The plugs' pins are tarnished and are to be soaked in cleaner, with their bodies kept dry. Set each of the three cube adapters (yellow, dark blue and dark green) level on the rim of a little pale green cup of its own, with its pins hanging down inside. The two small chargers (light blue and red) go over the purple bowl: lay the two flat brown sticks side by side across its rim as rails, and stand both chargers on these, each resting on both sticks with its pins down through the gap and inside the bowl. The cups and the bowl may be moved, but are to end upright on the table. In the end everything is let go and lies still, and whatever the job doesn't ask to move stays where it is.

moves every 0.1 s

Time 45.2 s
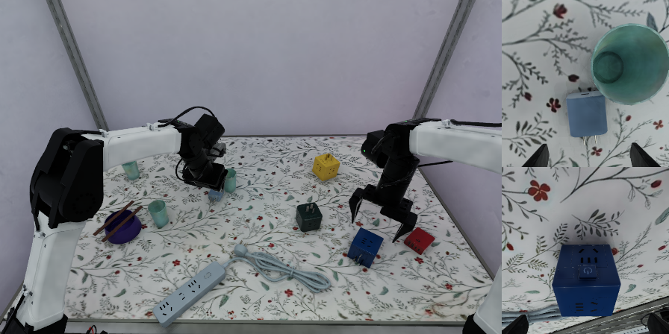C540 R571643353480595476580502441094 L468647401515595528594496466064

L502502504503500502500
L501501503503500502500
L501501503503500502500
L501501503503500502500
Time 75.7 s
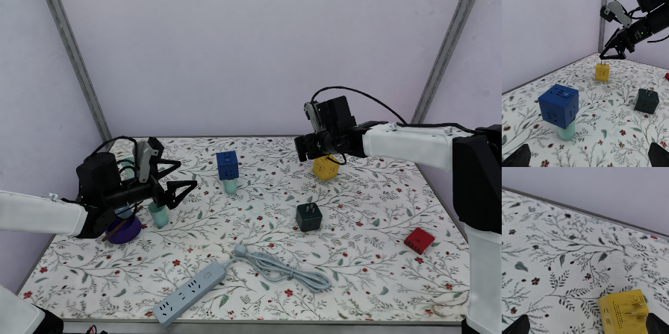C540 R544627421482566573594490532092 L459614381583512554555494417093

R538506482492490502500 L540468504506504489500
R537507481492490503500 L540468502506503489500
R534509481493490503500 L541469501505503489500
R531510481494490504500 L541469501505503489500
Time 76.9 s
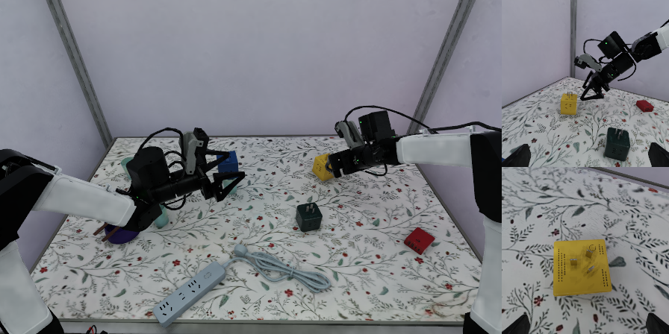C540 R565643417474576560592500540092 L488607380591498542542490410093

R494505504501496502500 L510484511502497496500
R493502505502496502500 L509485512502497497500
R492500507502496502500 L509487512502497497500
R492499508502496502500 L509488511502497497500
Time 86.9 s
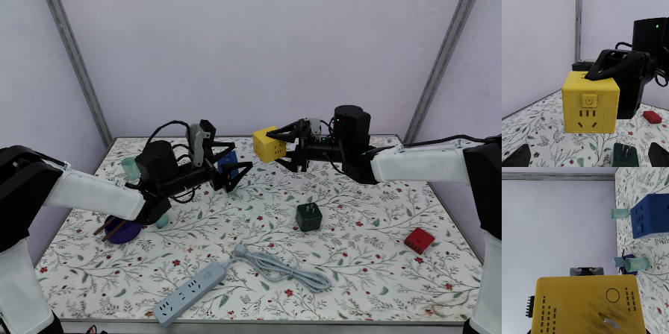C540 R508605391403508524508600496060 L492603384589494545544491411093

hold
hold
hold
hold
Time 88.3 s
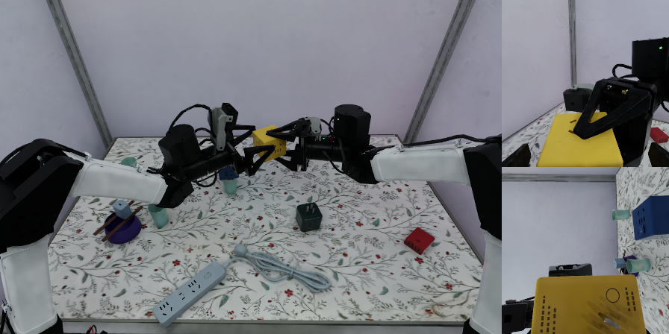C540 R508604391403508524507600497060 L505594389590488542542496409093

L519525515495498506500
L511527511494498506500
L506526509495498506500
L504525507495498506500
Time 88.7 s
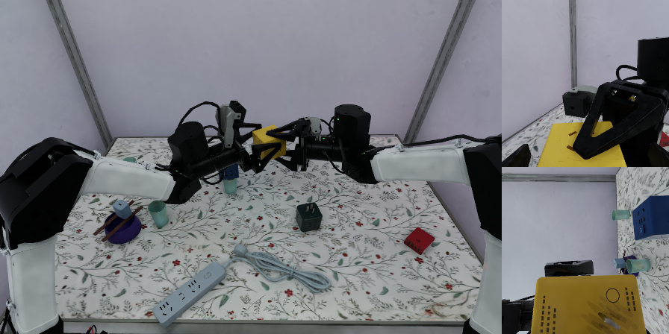C540 R508604391403508524507600497060 L508595391590489543542495410093

L503524506495498505500
L503524506496499505500
L503524505496499505500
L503522505496499505500
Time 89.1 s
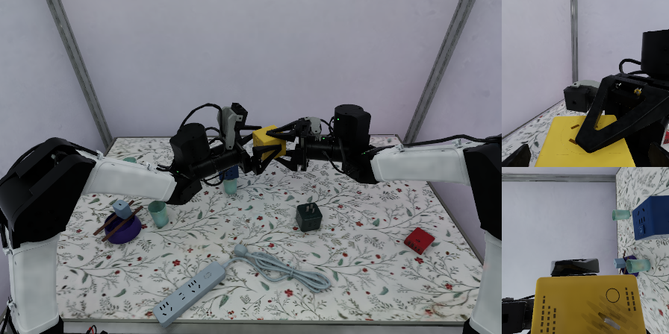C540 R508604391403508524507600497060 L509598392590492544543495410093

L502516503497499503500
L501506501499500502460
L501499500500500500460
L501497499501500500464
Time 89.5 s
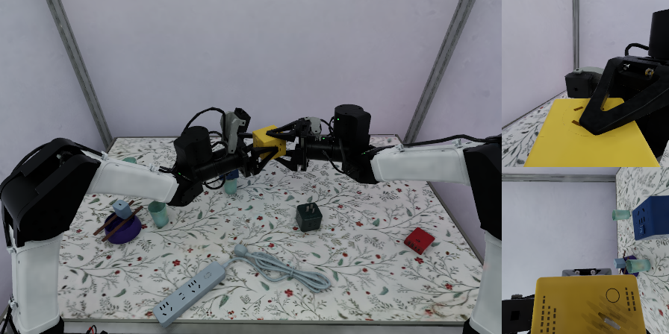C540 R508604391403508524507600497060 L509602392590496544544494410059

L500496500501500499485
L500497500501500499486
L500497500501500499486
R500501500500500499524 L500497500
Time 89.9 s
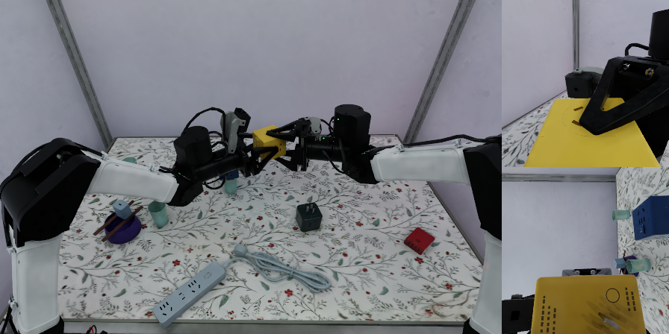C540 R508604391403508524507600497060 L509602392590496544544494410059

R500501500500500499524 L500497500
R500501500500500499521 L500497500
R501502499 L500496500
R501503499 L500495500
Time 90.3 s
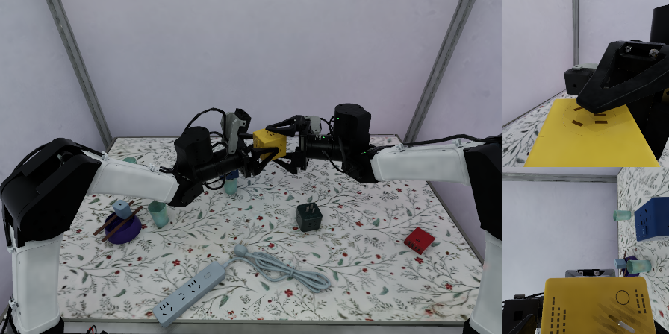C540 R507603391403507525507600498082 L509602392590496544544493410059

R501503498 L500495500
R508503497 L500495500
R514502495 L500495500
R527501491 L494497497
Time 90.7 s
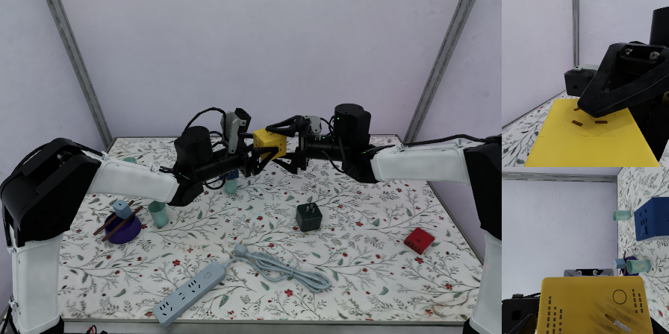C540 R508604391403508524508600498082 L509602392590496544544494410059

R537500485 L488497493
R548496485499501499500 L477499492500499501490
R551491487500502499500 L466501490498499503490
R548497492498504497491 L463497499495496507490
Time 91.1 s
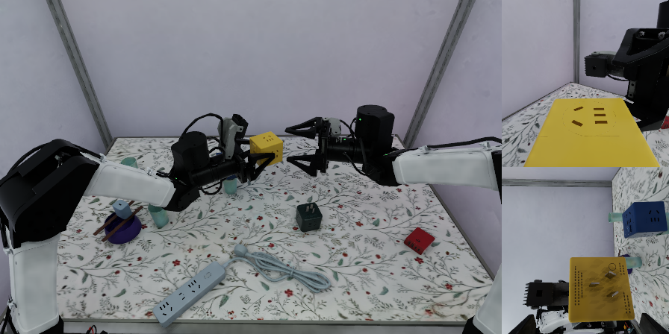C540 R521603389404509527508600497081 L506605391589499545545493411059

R546507497495506495491 L462489511494493509490
R543519504492510491493 L468491519492492512490
R541528509489512489500 L474500522488492515490
R541532511488514487500 L477504523486492518490
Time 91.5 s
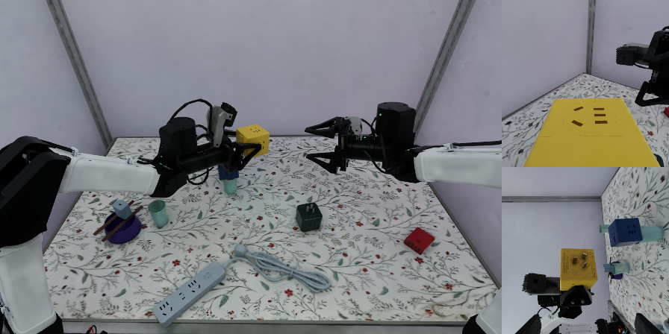C540 R532605392408516534514599492074 L498602397585510551552492415059

R541534512487515486500 L475507522485491519490
R543533511487516485500 L471508519485491520490
R544530510488516484500 L467511516484491520490
R544525508489516483500 L464513512484491521490
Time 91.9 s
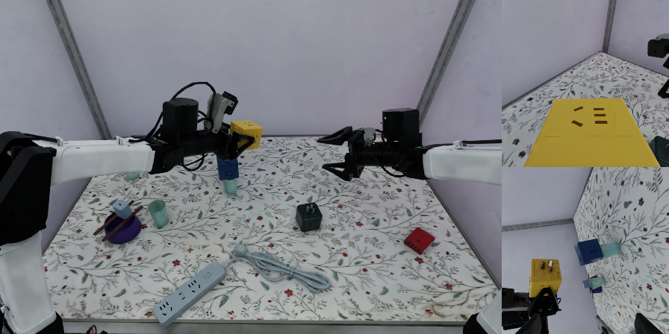C540 R544617396417534544526594476074 L493603405577530556561492421059

R545521507490515483500 L461514508483491521490
R546520503490515483500 L459518504482492522490
R548521499489514483500 L456521500481492522490
R548522495488513482500 L453524495479493523490
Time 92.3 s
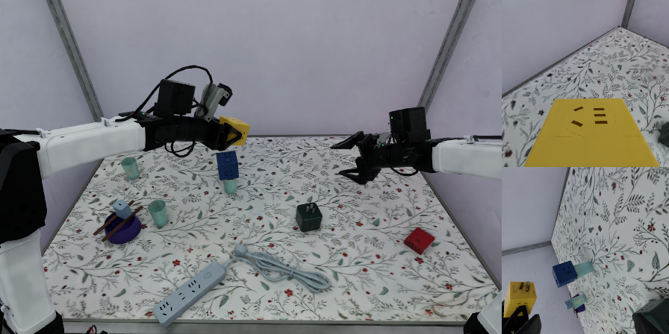C540 R556624398430551550536586463074 L484603409566549557568494427059

R548521492487512482500 L450529491478493524490
R548519488487511482500 L448532486476494525490
R549519484486510482500 L446536481475494525490
R549519479485509482500 L445536475474495525490
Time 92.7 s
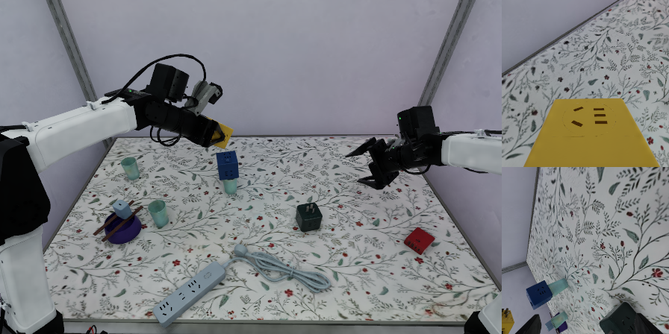C540 R569631396444567549545574450074 L472605409551568553574497432059

R548517475484508482500 L444534470474496524490
R547515472484507482500 L445530466475497523490
R546514469483507482500 L446527464475497522490
R546512465483506482500 L447525461475498521490
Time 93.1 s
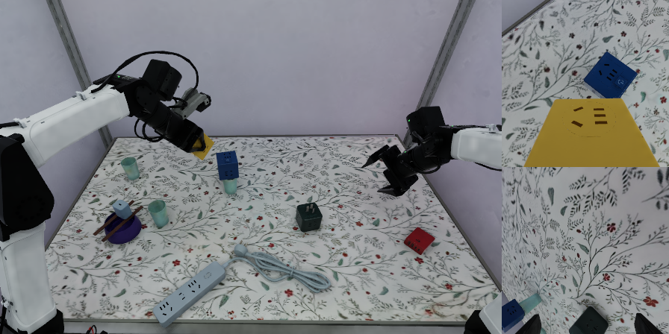C540 R581636390458581541552558438074 L460609404534584542576501435059

R546510462482505483500 L448524459475498521490
R545508459482504483500 L449523456475499520490
R543505457481504484500 L449522453475499519490
R541503455481503484500 L451521452474499518490
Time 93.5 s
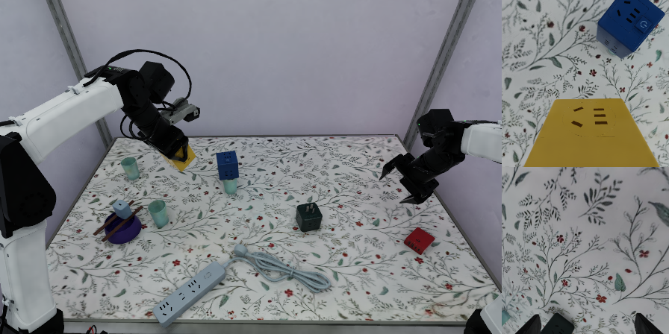C540 R592639382472592529557540428074 L448613396520594528577503436059

R540502453480502484500 L451520451474500518490
R539501450480501485500 L455523452474500517490
R538501448479501485500 L458527453474500516490
R528499458484501489500 L468524461478500512490
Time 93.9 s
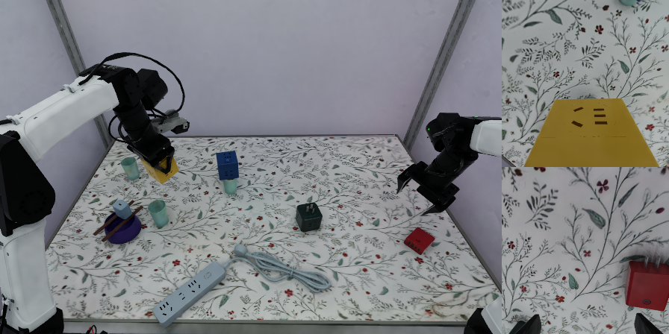C540 R602640372484598514561521423074 L439616389507599514577503436059

R525502461485500491500 L475530467481500509490
R522504465486500492500 L481533471483500507490
R521505467487500492500 L484533474485500506490
R516511471489501494500 L487526480489499504490
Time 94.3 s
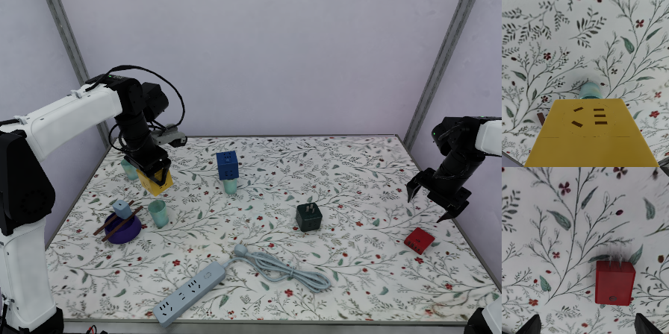C540 R607641366490599506563511423074 L436623385503600505576502435059

R511515474491501496500 L489520484491499503490
R508518476492501497500 L489517484492499503490
R507518480493502497500 L489515484492499503490
R507514484495502497500 L489514483491499503490
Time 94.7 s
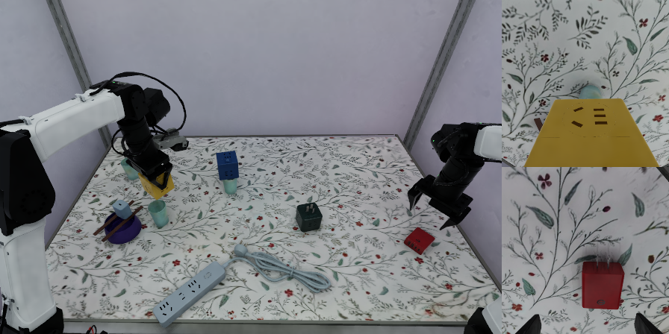C540 R608645363492600502563507423074 L436626386503600505576502435059

R507513487495502498500 L489511482491499503490
R506514486495502498500 L489509482491499503490
R506516486495502498500 L489510481491498503490
R505517485494502498500 L489510481491498503490
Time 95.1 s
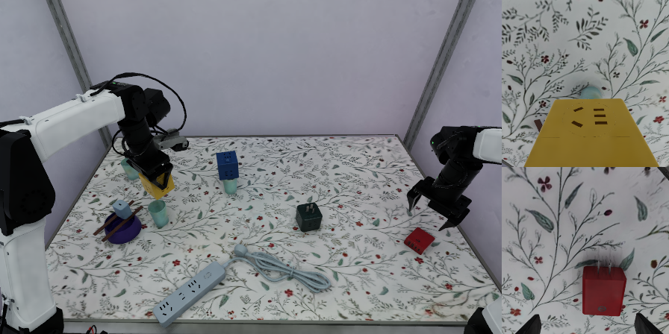C540 R608646364492600503564507423074 L436627386503600505576502435059

R505514485494503498500 L489510481491498503490
R505511486494503498500 L490507482492498502490
R505510485494503499500 L492503486494499502490
R505510484493503499500 L495499490496499501490
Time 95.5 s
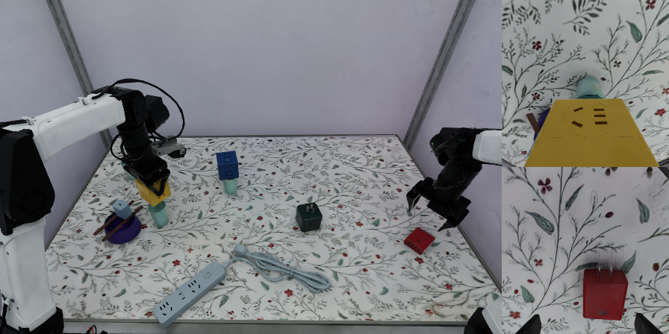C540 R608647364493600504564508423074 L434630383500600499576499436059

R505510483493502499500 L498497493
R504509485494502499500 L499497496
R503506488495502499500 L500497499
R502503492496501499500 L501497500
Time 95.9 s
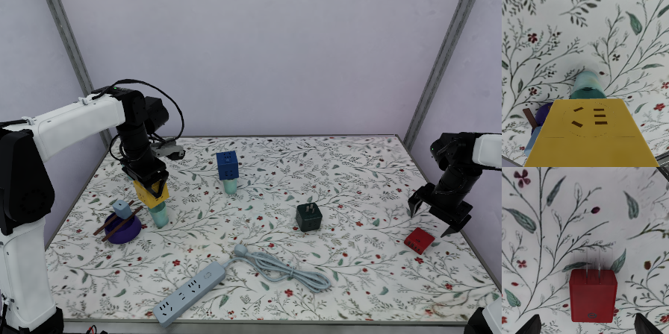C540 R610649361494600500563504422074 L433630381499600497577499436059

R501501495 L501497501
R500500498 L501497501
L501497501
L501497501
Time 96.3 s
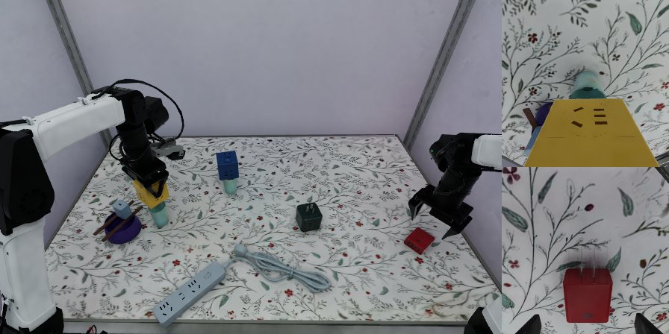C540 R610650360494600498563502422074 L433630381499600497577499436059

R500499502 L501497500
R500499502 L501498501
R500499502 L501499501
R500499502
R500499502
R500499502
R500499502
R500499502
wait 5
R500503501 L500503500
R501507502501501500500 L500507500501500498490
R502515502 L500511500502500498490
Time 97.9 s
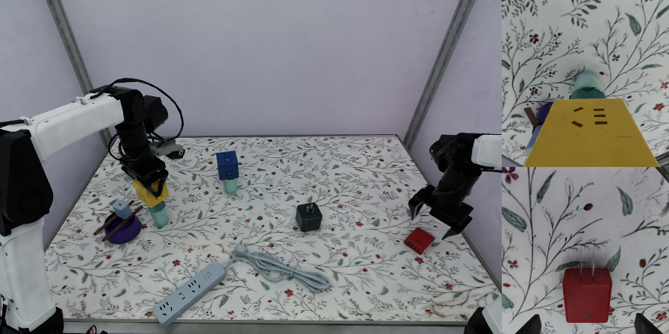C540 R610650360494600498562502422074 L433629381500600498577499436059

R502522502 L500516500502499497490
R502529500 L500516501502499498490
R501532498 L500516503503499498490
R500527499 L501514504503500498490
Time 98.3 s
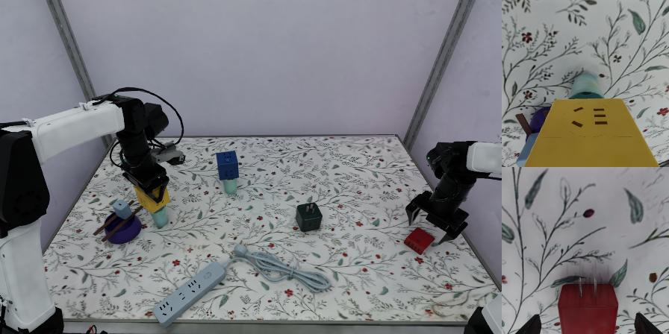C540 R610656360494600497562501422074 L433634380500600498577499436059

R500521500 L500513503502500498490
R500514500 L500508503
R500510499 L500506503
R500508498 L500504501
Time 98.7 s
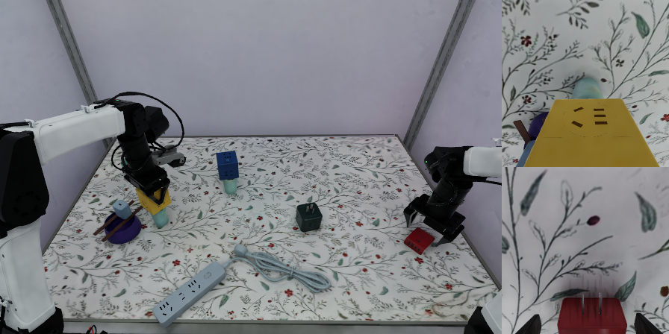C540 R610659361494600499562503422074 L433636381501600499577499436059

R500507496 L500504500
R500507495 L499504499
R500506495 L499504499
R500504498 L499504499
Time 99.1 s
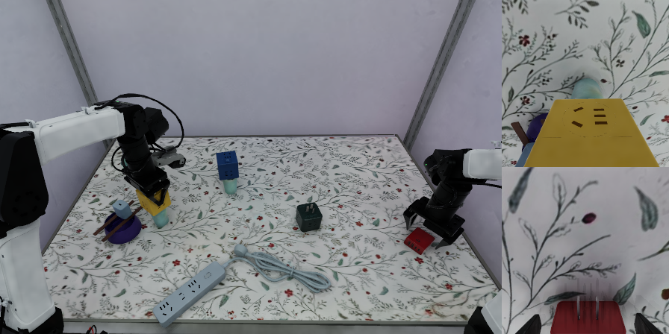C540 R610661360494600498562502422074 L433637381501600499577498436059

R500501500
R500500500500501500460 L501501501
R500500500500501500460 L501502501
R499500499500501500472 L500503500
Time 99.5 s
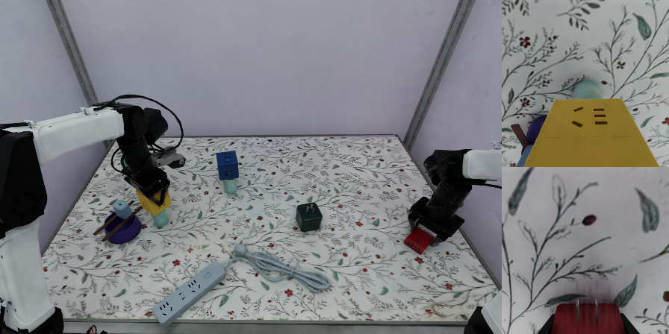C540 R610661360494600499561503421047 L433637381502600500577498436059

R499500499500500500485 L500503500
R500500499500500500485 L500502499500500500534
R499500499500500500485 L500501499500500500534
R499490499 L500501499500500500529
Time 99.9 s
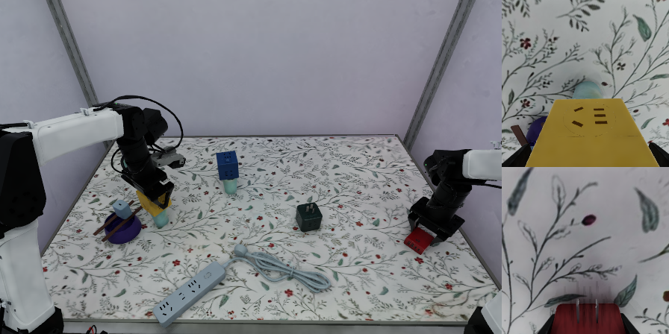C540 R610661360494600499561503421048 L433637381503600501577499436091

R500481499 L500502499
R496467504501500501490 L500503499
R492454510502500502490 L500503499
R491452514505500502490 L500502499
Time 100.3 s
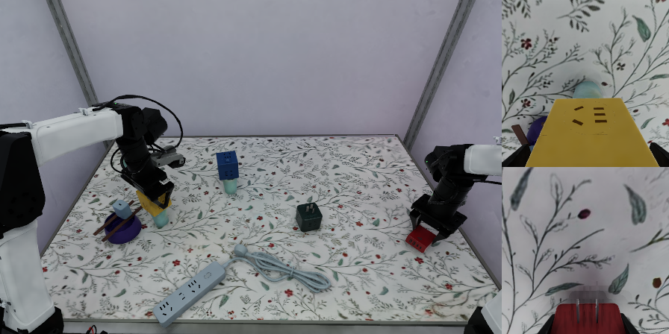C540 R610656361494600497560501420048 L433637381503600501577499436092

R483453520507499503490 L499493499
R474459519507499505490 L499484498
R467464521507499507490 L499469498
R465468524508499508490 L499455499
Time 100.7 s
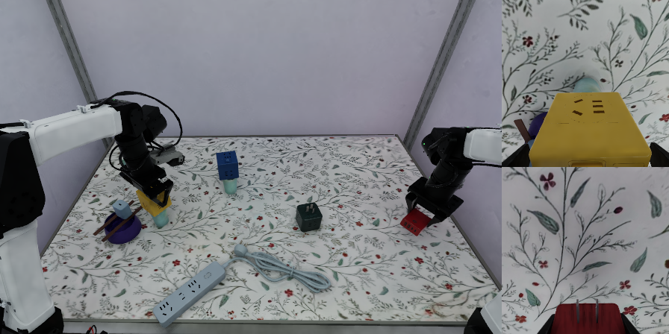C540 R605648367491600503561507421048 L433633382503600502577499436092

R470473521507500507490 L499453499
R469476521507500508490 L499454496500501501481
R465477523507499508490 L499457493500501501481
R469480520505499507490 L499466493500501501487
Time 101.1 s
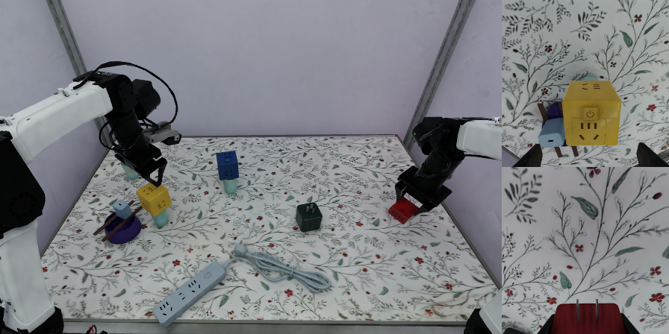C540 R597643372486599509560515422048 L434618383505600507577501436074

R465480522506499508490 L508474497505504500500
R462480522506499509490 L515481501509507499500
R456478523506499511490 L526486506516510498500
R451476525507498512490 L536486511522513497500
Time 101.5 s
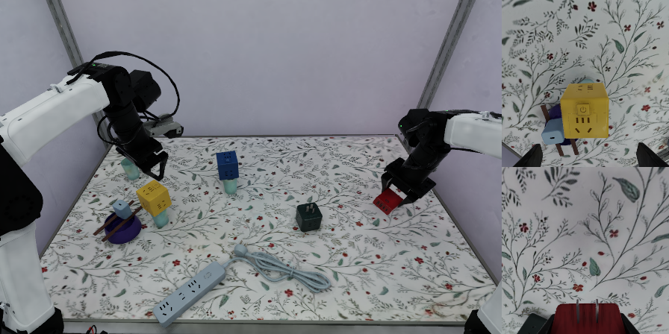C540 R588640377481597512560521423048 L438614382507599513574503433074

R450475524507498512490 L541491513525515496500
R450474522507498512490 L543494518527515495500
R449473521507498513490 L544496520528514494500
R448472521507498513490 L545495520529513493500
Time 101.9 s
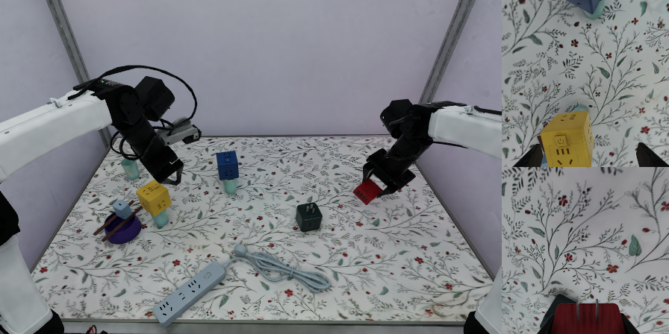C540 R575636382472595515559529425048 L450615381515595528564513424074

R447472519507498514490 L547489517531513492500
R446472518506497514490 L548485514532513491500
R446471515506497514490 L547481510532512489500
R445470514506497514490 L547478508532512488500
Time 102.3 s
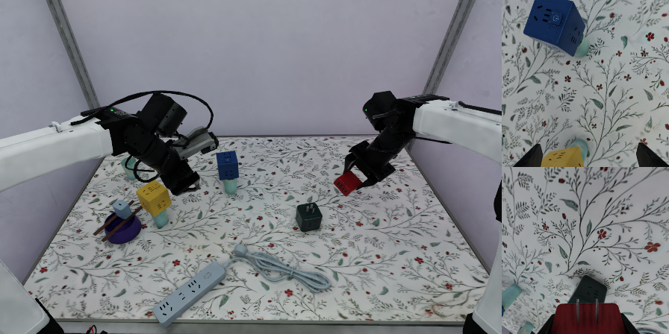C540 R562631385464592517557536426048 L462616379527585545554525419074

R445470511506497514490 L545476504532511486500
R444469509505496515490 L544474500532510485500
R444468507505496515490 L541471495531510484500
R444467506505496515490 L539468492531509483500
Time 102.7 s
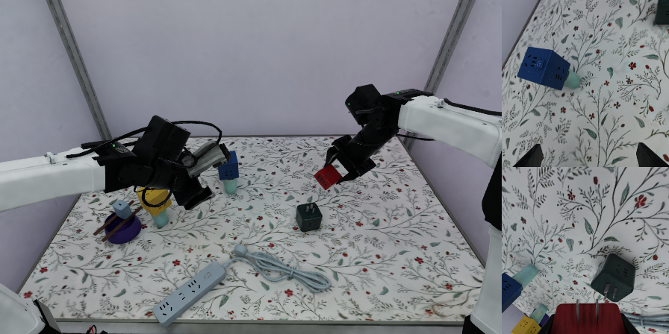C540 R548627386455588517555542428048 L472616373542571557546537420074

R444467503504495515490 L534465490530508482500
R444466502504495516490 L530465488528507482500
R444467500503495516490 L526465488525506482500
R444467497503495516490 L523465488524505483500
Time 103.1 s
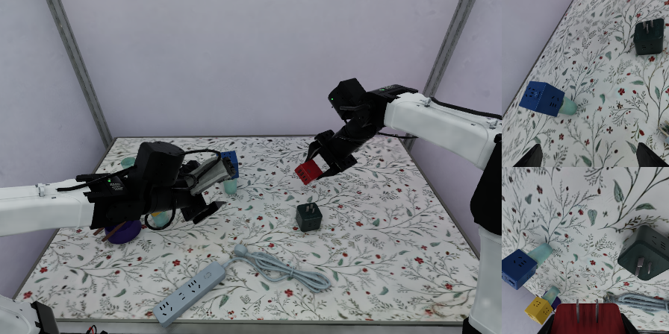C540 R535622385447583516553548430048 L479614366556553564543547423074

R443468495502494516490 L520466490522504483500
R442468494502494516490 L518468490520503484500
R444471494502494515490 L518471496517502485500
R449475495502494514490 L517473500515501486500
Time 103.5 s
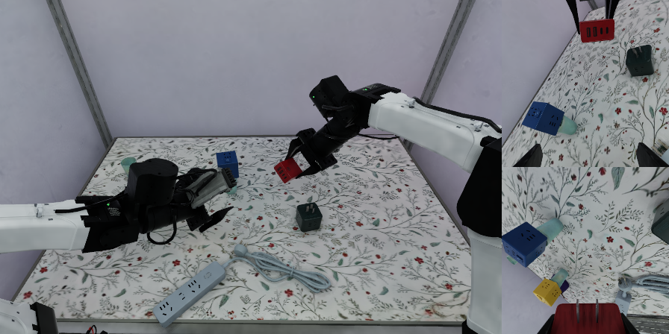C540 R521619382439578512551551431048 L483611360565539566544552427074

R456477496503495513490 L515475503513500488500
R463482499503496511490 L515481508510499491500
R468485502504497510490 L516488511508499494500
R471486503504497509490 L516494514506499496500
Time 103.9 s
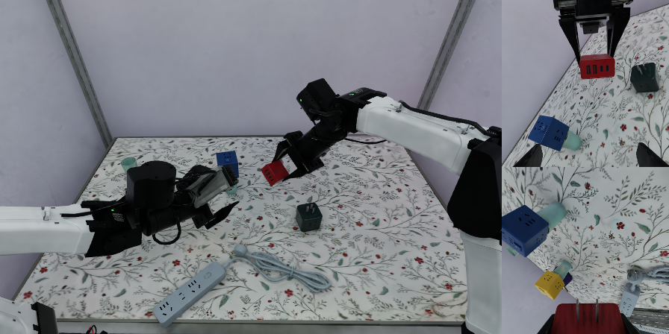C540 R514619381436576510550552431048 L486608361568531567546553429074

R473487504505497509490 L515494514505499496500
R476486503505497508490 L513489513505499495500
R477485503505496508490 L514483512505499494500
R479488503504496507490 L514481513506498494500
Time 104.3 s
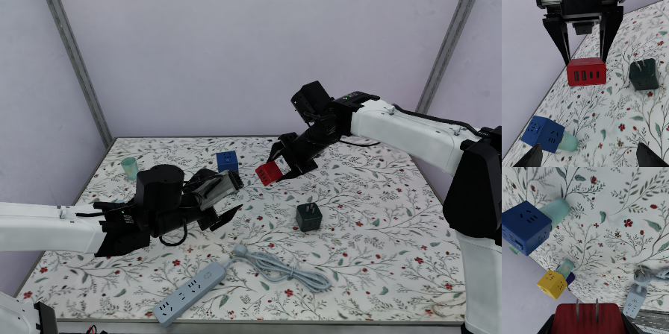C540 R511620381434575511549553431048 L488612362567532567545554429074

R479490503504496506490 L515481514506498495500
R480489503504497506490 L514482514505498495500
R481484503505497507490 L512482512505498495500
R483480503506497507490 L509482510505498495500
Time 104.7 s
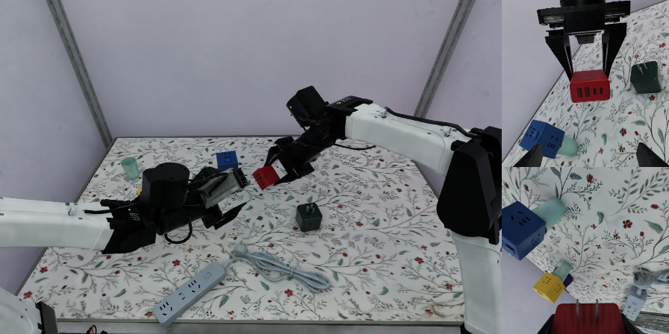C540 R509623381435575509550552430048 L490612364567531567545554429074

R485479503506497507490 L508482509505498495500
R486480503505497507490 L508482509505498495500
R486481503505497506490 L508482509505499495500
R486481502505497506490 L507484508505499495500
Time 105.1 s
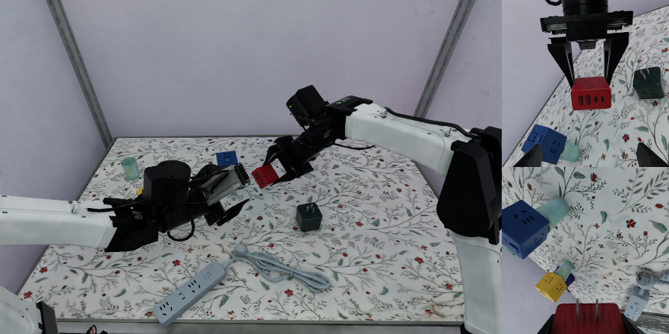C540 R508622382434574510549553431048 L491609365568528568547554430074

R487482502505497506490 L504488505503499497500
R490487501504497505490 L501494503
R495493500502498503490 L499498502
R499496500
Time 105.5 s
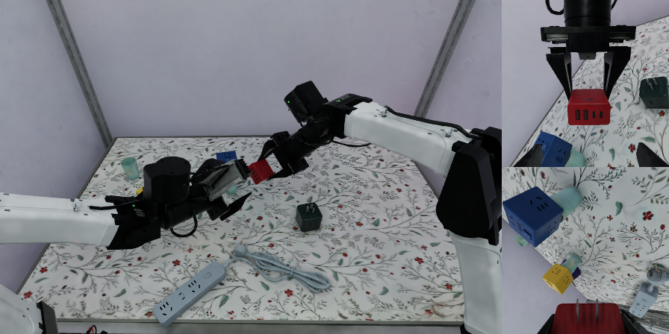C540 R505619382430571511548558434048 L492606366569524569549555432074

R501497500 L499503500
R501498500 L499503500
R501498500 L499503500
R501498500 L499503500
R501498500 L499503500
R501498500 L499503499
R501498500 L499503499
R501499500 L499503499
L499503499
L499503499
L499503499
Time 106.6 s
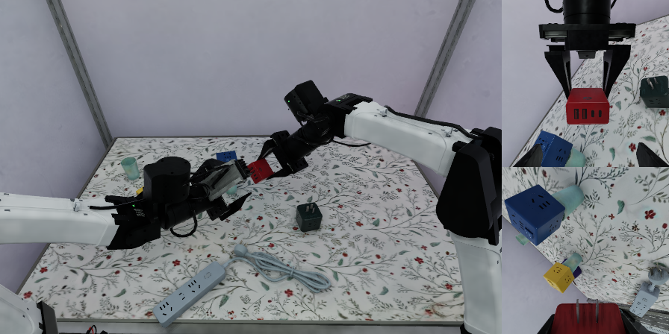C540 R505619382430570511548558434048 L492607366568525569549555432074

L500502499
hold
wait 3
L502501503
L505502506
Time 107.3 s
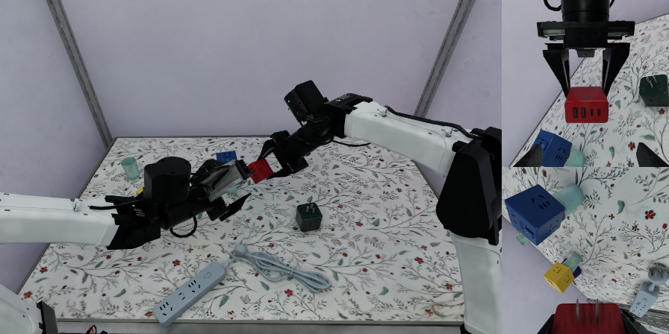C540 R505619382430570511548558434048 L492607366568526569548555432074

L510504511
L515503516501499501500
L518499520
L519496521
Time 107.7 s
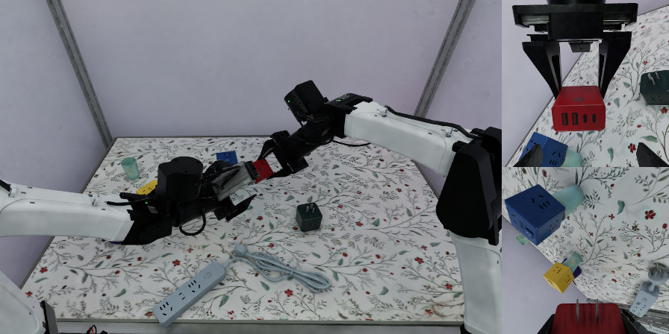C540 R505619382430570511548558434048 L496611370567529569547555431074

L518495521502500498500
L518495521502500497500
L516493517502501497500
L514492513503501496500
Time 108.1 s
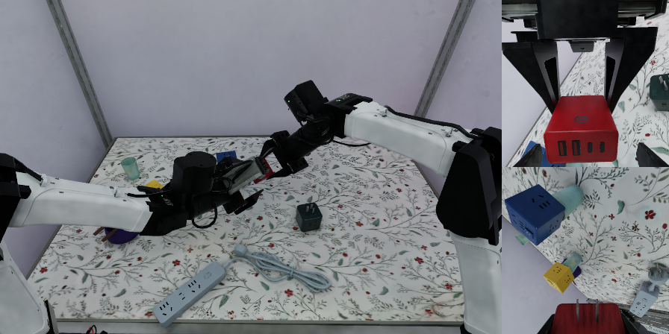C540 R505619382430570511548558434048 L500613375565530570548555432074

L510490508503501496500
L508489504503501496500
L506488503503501496500
L506487503503501496500
